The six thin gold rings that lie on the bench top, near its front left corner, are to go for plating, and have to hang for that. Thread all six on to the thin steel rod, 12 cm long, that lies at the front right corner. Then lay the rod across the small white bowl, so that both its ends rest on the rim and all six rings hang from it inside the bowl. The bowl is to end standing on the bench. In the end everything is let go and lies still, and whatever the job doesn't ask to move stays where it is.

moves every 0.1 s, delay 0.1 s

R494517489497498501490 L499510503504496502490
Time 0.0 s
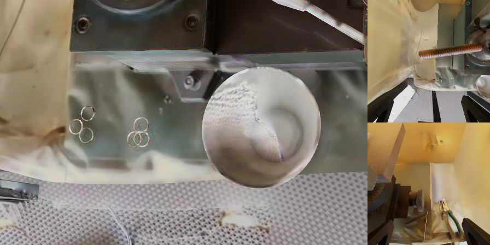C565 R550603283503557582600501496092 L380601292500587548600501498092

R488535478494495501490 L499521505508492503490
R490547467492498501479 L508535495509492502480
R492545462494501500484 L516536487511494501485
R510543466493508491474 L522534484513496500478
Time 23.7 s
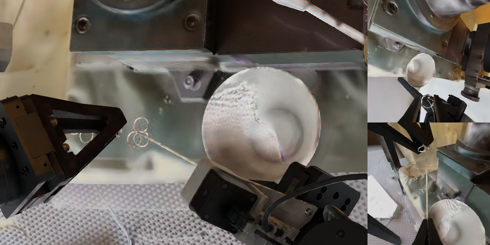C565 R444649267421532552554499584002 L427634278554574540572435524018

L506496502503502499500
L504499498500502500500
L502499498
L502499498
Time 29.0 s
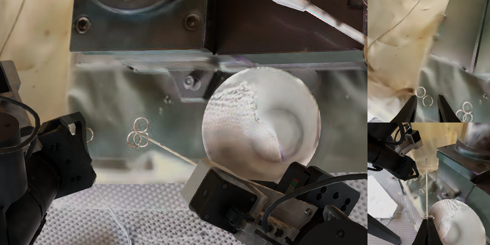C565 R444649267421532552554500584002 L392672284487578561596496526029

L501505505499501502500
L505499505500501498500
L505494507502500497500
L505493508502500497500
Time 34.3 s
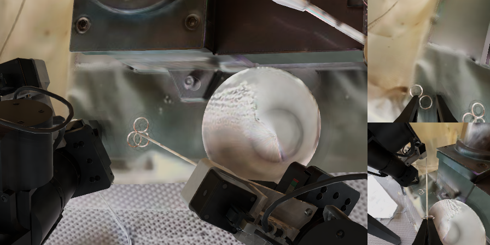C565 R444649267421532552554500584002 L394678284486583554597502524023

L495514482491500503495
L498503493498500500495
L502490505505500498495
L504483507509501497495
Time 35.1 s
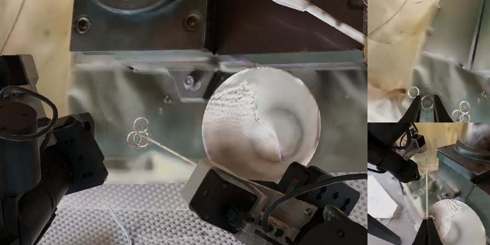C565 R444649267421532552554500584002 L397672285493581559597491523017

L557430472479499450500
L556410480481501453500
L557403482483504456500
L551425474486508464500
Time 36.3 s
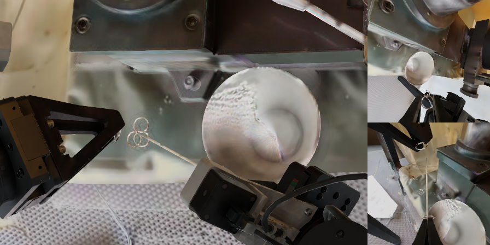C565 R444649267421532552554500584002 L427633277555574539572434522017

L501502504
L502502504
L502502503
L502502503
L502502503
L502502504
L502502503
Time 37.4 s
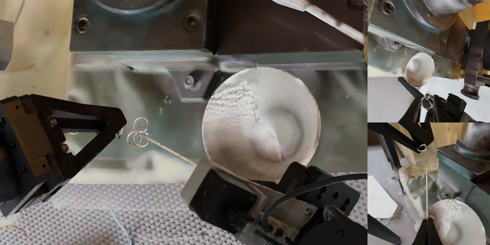C565 R444649267421532552554500584002 L427633277555574539572434522017

L501500502
hold
hold
hold
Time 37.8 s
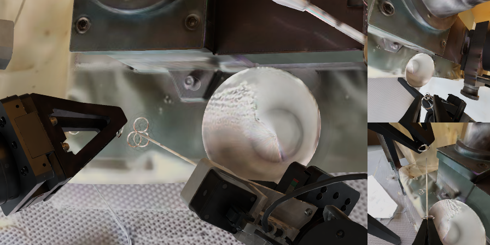C565 R444649267421532552554500584002 L427633278555573540572434521017

hold
hold
hold
hold
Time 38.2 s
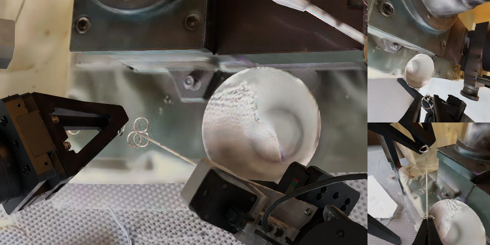C565 R444649267421532552554500584002 L427634278555573540572434522017

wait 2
L503501498499502500500
L506504497498503501500
L507506496497503501500
L507508497496503501500
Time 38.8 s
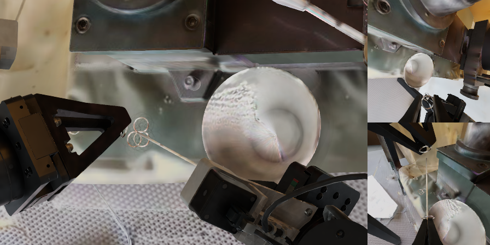C565 R444649267421532552554500584002 L428633277556573540572434520017

L508512497495504502500
L510515495494505503500
L514517493493507503500
L515519491492507504500
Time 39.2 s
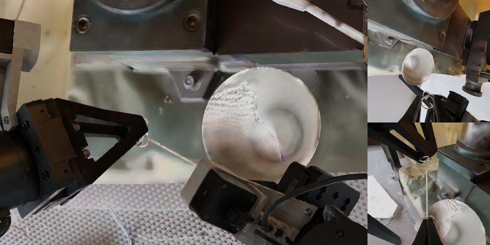C565 R444649267421532552554500584002 L431636276557575534574435519017

L514519491492507504500
L512518491492506504500
L507513495495504503500
L503508498496502502500
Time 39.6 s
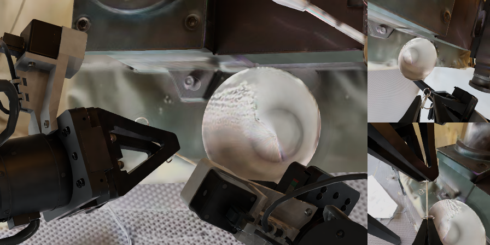C565 R444649267421532552554500584002 L436640273557578525577439517017

L500505500
L500505500
L500505500
L500505500
L500505500
L500505500
L500503500
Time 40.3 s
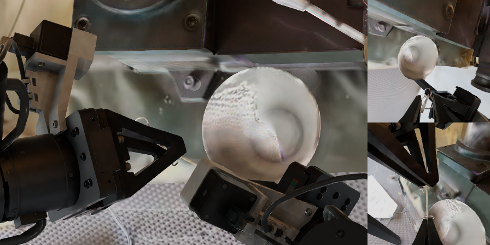C565 R444649267421532552554500584002 L436641273556579523578440517017

hold
hold
hold
hold
L500499500500500500514
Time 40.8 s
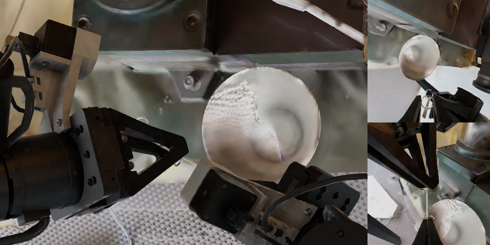C565 R444649267421532552554500584002 L436642273556580522578440518017

L500500500500500500511
L499499500500500500506
hold
L496495503502498499500
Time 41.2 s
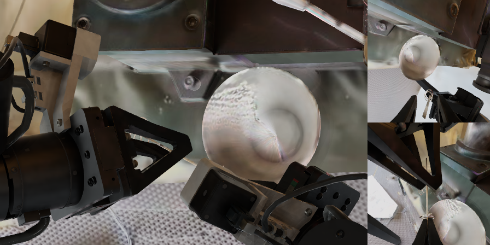C565 R444649267421532552554500584002 L436642273556580522578440518029

L492491506503496498500
L486485510506493497500
L481478513509490496500
L476471514512489495500
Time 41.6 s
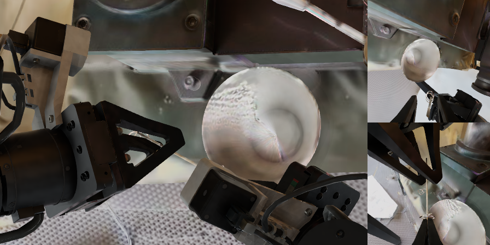C565 R444649267421532552554500584002 L434641274556579526577439520029

L473469514513487495500
L470480522522495503500
L469491528530503512500
L463502531534506520500
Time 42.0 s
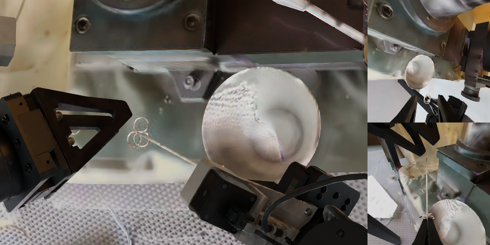C565 R444649267421532552554500584002 L426634280554572543573434518029

L456506532534505524500
L450504531534501526500
L446501531533499527500
L448505528530499529500
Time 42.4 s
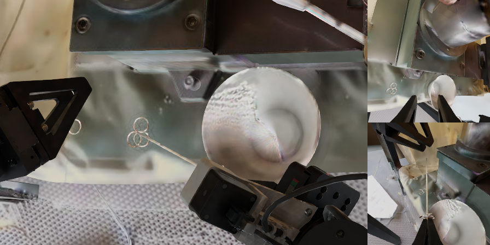C565 R444649267421532552554500584002 L412639287540569560585448503029

L450508527527500531500
L458514524524504533500
L464518521521507535500
L471526516515511535500
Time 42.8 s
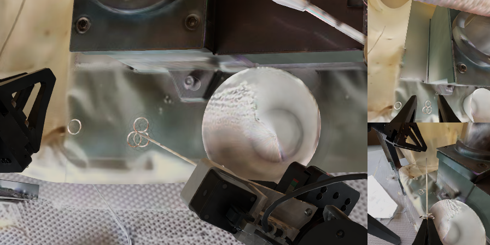C565 R444649267421532552554500584002 L399647292522565572596473495029

L476534512510512534500
L480539504503511527500
L482542498497509521500
L484534497495505514500
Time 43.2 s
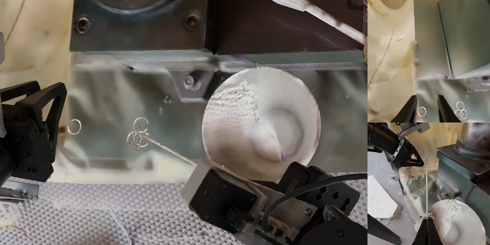C565 R444649267421532552554500584002 L393662292513570570599499483029

L487527498494502509500
L489521498495500506500
L490518496495499504500
L495508498497499500500
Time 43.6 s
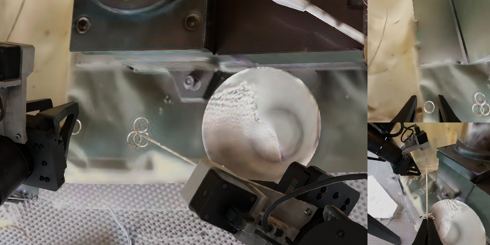C565 R444649267421532552554500584002 L390672289509578562598504480029

L501501500498500497500
L503498501500500497500
L503498501500500497500
L502498501
L503498501
L503498501
L502498501
L502498501
L502498501
L502498501
L502498501
L502498501
L502498501
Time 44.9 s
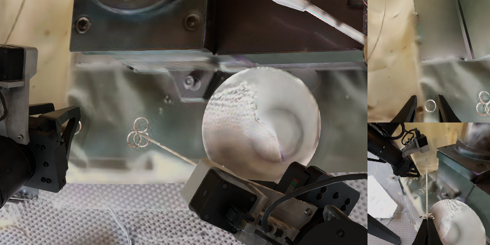C565 R444649267421532552554500584002 L390673289509579560598504481029

L502498501
L501498501
L500498501
L500498501
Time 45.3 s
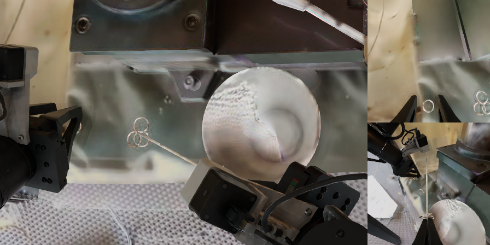C565 R444649267421532552554500584002 L390673289511579560598502480029

L500498502
L499502497498500500500
L498506494495499500500
L498508492494499500500
L498508492494499500500
L498503497498499500500
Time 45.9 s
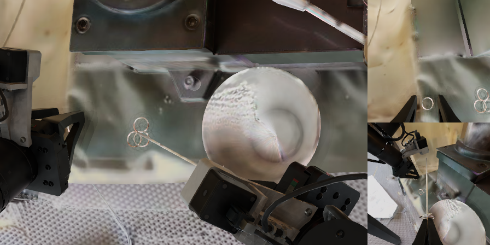C565 R444649267421532552554500584002 L390675287511581558598501481029

L498499502
L498499502
L498498502
L498498502
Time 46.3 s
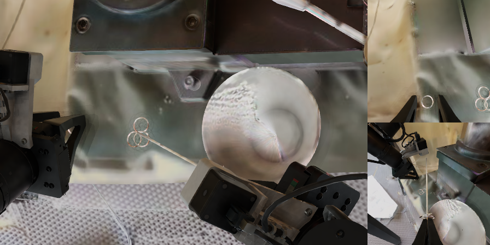C565 R444649267421532552554500584002 L390676287511582556598500481029

L499497502
L499498502
L499498502
L499497503
L499497502
L499498502
L499498502
L499498502
L499498502
L499498502
L499502500499500500500
L499507497497500500500
L500509495496500500500
L500509495496500500500
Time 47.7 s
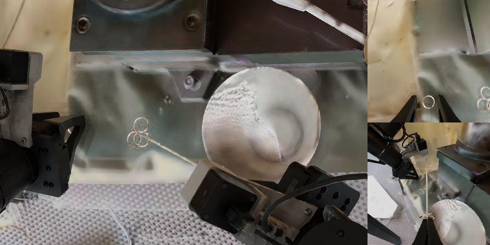C565 R444649267421532552554500584002 L390677287510583555598500482029

L501509493495500500500
L501510489494500500500
L501511486493500500495
L501514482491500499495
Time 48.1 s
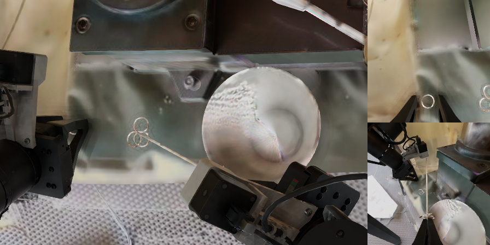C565 R444649267421532552554500584002 L390678286510584553598499482028

L501514482491500499495
L502514482491500499495
L502514482491500499495
L503514482491501499495
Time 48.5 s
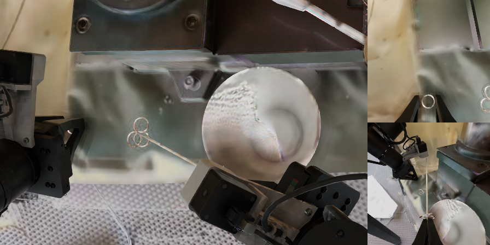C565 R444649267421532552554500584002 L389678286510584553598499482021

L502503493498501500495
L501491504505501500495
L501484506508501501495
L501477509511501501495
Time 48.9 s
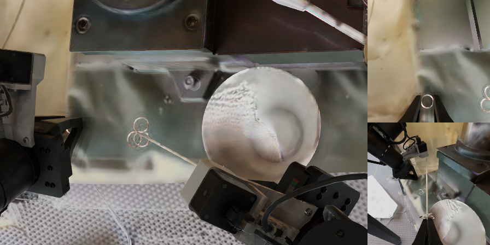C565 R444649267421532552554500584002 L389677287510584554598499482018

L501483506508501501495
L501494501503501500509
L502501498
L502501498
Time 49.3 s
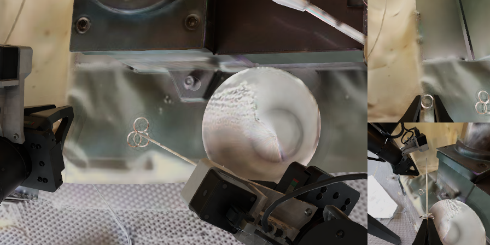C565 R444649267421532552554500584002 L389673289510580559598501482018

L501501498
L501501498
L501501498
L501501498
L501501498
L501501498
L501501498
L501501498
L501501498
L501501498
L500501498
L512492492495491484500
L525483486489481468500
L531468484488476461500
L530456487487474461500
